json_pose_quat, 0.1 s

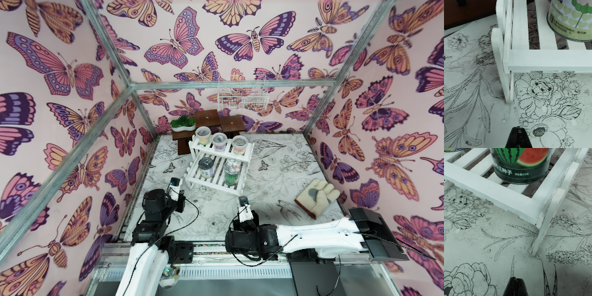R 144 -4 137, 79 20 -58, 24 -97 0, 0. L 229 261 134, 78 -26 -58, -31 -95 0, 0. Camera -51 69 803, 64 0 -77, -1 -100 -1
{"right": {"position": [0.144, -0.004, 0.137], "rotation": [0.055, -0.881, -0.109, -0.456], "gripper": 0.000}, "left": {"position": [0.229, 0.261, 0.134], "rotation": [0.074, 0.877, -0.139, 0.455], "gripper": 0.000}}

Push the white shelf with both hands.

{"right": {"position": [0.147, -0.001, 0.144], "rotation": [0.053, -0.877, -0.105, -0.466]}, "left": {"position": [0.231, 0.262, 0.144], "rotation": [0.071, 0.872, -0.135, 0.466]}}
